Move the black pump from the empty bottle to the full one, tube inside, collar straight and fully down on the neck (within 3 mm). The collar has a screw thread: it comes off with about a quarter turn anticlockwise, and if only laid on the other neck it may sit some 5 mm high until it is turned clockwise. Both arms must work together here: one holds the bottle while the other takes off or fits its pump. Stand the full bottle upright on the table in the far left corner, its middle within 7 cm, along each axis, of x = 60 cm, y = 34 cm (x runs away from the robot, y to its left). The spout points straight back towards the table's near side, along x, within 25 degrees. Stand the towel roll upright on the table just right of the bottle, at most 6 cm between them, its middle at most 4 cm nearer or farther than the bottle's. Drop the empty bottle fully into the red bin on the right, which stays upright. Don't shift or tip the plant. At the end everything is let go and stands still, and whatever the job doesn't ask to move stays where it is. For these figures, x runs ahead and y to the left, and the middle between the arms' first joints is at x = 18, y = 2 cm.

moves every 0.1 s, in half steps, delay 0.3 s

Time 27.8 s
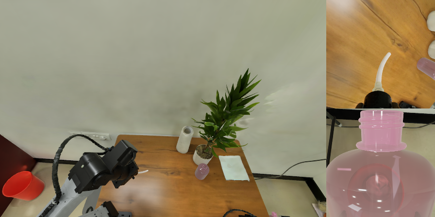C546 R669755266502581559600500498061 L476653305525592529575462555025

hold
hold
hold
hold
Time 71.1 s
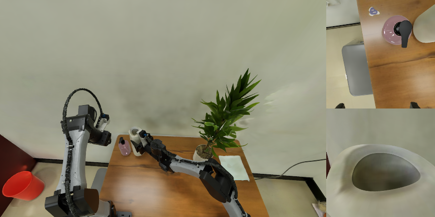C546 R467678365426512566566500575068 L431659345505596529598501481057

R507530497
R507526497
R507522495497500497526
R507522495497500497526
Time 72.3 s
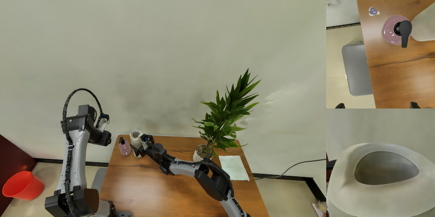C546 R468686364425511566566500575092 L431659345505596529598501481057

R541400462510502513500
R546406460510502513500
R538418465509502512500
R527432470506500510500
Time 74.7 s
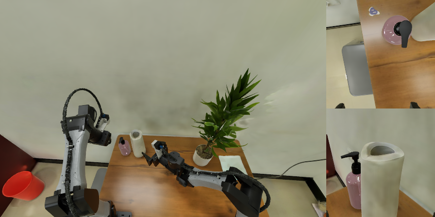C546 R487675348425511566566500575092 L431659345505596529598501481057

hold
hold
hold
hold
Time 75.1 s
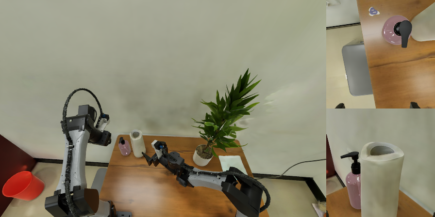C546 R487675348426511566566500575092 L431659345505596529598501481057

hold
hold
hold
hold
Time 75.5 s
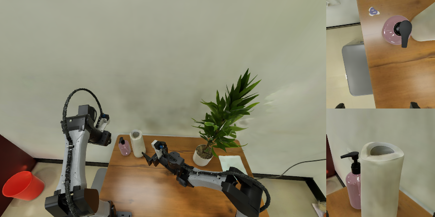C546 R487675348426511566566500575092 L431659345505596529598501481057

hold
hold
hold
hold
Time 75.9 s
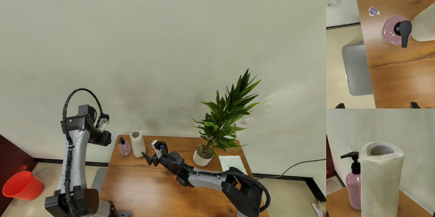C546 R487675348426511566566500575092 L431659345505596529598501481057

done
